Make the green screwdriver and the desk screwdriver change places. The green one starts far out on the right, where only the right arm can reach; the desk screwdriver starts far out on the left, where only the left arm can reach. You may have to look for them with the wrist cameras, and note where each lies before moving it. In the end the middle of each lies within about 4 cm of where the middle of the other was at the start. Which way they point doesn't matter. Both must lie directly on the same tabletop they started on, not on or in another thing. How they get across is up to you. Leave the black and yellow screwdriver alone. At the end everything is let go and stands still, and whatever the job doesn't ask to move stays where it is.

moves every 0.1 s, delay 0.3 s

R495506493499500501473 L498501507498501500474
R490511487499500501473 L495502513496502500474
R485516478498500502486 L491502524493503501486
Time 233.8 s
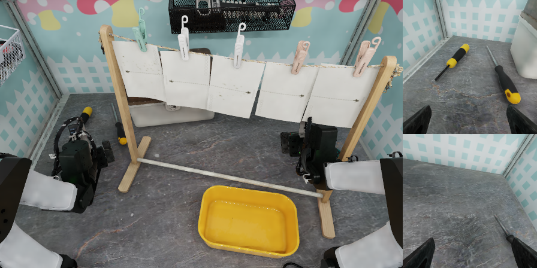C549 R577648390517541590597476493093 L412654382470532590595500532093

R482514474499500503500 L489501531491504502500
R478505468500501505500 L487504537488506502500
R475500462499501507500 L486508539485508502500
R476495457496502508500 L484512541482509502500
R481495454493502508500 L484514541480511502500
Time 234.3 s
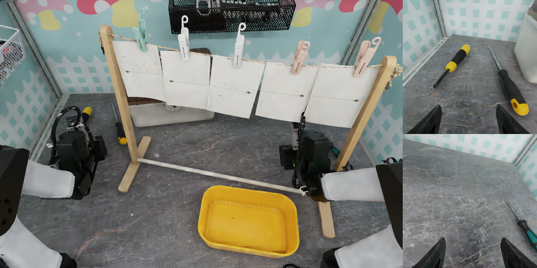C549 R571656382513548587597476498067 L409654389472537588595501530068

R489497451489503507500 L485514538480512501500
R496502447486502506500 L485516535480512501500
R503505444483502504500 L486517531480512501500
R507505444483502503500 L486518529480512501500
R513502444483502502500 L486517526481511500500
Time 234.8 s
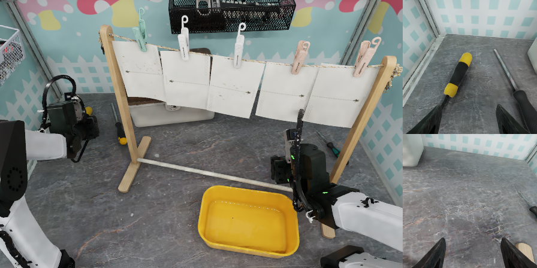C549 R559650366503549587599487504067 L400655407478552583597506522068

R517496446484503502500 L486516524483511500500
R525490446485505502500 L487516520484510500500
R529489445485505502500 L489515518485510500500
R537487444484508500500 L491514514487509500500
R544486444484512499500 L493512511488508499500
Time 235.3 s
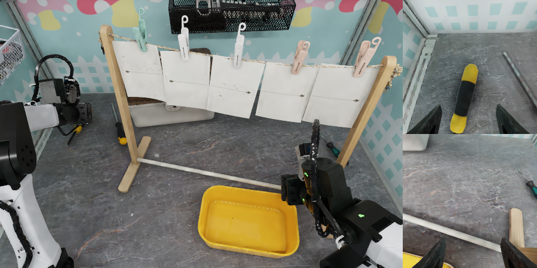C549 R562646347499560580600494506067 L391658422486566574599509510068

R543484450484514498500 L495511506490507499500
R539483456484514497500 L496510504491506499500
R532485467483512497500 L498509500494505500500
R528485478484509497500 L499507499496503500500
R529489496483504498500 L500505498497502500500
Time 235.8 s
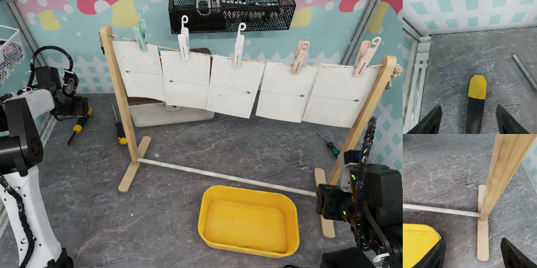C549 R579636331513569572599496486067 L387660429492574566600509502068

R532491508484501500500 L499504500
R536495524487493501500 L499503501
R540498536490488502500 L499502502
R540502548495481502500 L499501502
R539505557499478501500
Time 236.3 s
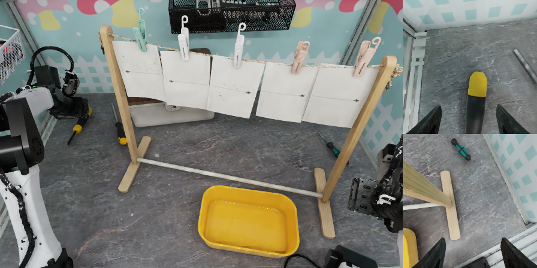C549 R596632326528583549593489465067 L387662428494577563600508499068

R532509564502475501500
R526512569503474501500
R520513572504474501500
R515516574505474501500
R509520574505474501500
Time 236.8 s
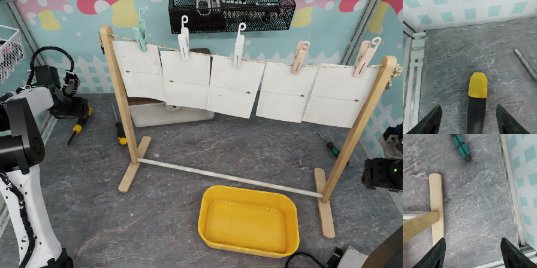C549 R610641343511592537599495484067 L387662428495577563600508498068

R507522572505475502500
R504522567505478501500
R502521561505480502500
R499516548505483501500
R498513540505486502500
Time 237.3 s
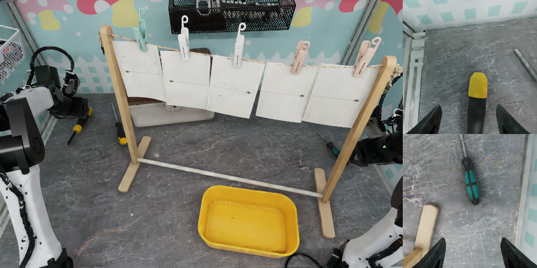C549 R615653369495593536599500514067 L387662428495577563600508498068

R497505524504490501500
R497500515503494501500
R497497508502496501500
R497496506502497501500
R497497506502497502500
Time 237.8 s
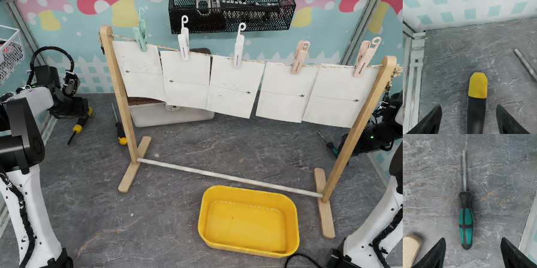C549 R616660384488592537596500529067 L387662428495577563600508498068

R496498505502497502500
R497498504
R497500502
R498501500
R498501499
